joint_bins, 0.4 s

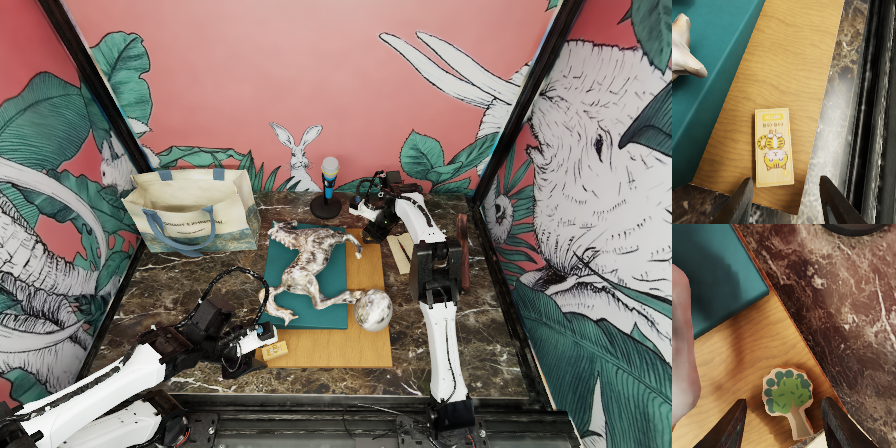R joints 9 143 132 -65 -20 -48, 527 -170 65, 17 36 -92, 86 -51 -4, 53. L joints -34 55 25 -30 23 31, 147 118 75, 14 -60 -79, -96 -28 4, 48. Camera -123 -61 900, 64 0 -77, 1 -100 1

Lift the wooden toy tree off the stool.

129 129 122 137 129 129 144 124 138 123 143 126 124 129
